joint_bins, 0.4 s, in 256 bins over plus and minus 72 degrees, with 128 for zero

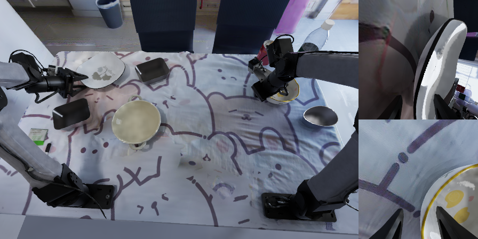R joints 9 108 69 -33 6 -23, 401 -283 32, 31 -5 -95, 48 -85 20, 48. L joints 31 119 71 -18 48 -31, 431 442 36, 60 -50 -63, 48 -40 78, 44. Camera -32 5 617, 46 5 -89, 5 -100 -3

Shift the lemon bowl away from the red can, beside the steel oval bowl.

128 129 129 128 127 128 0 128 128 128 128 128 128 120
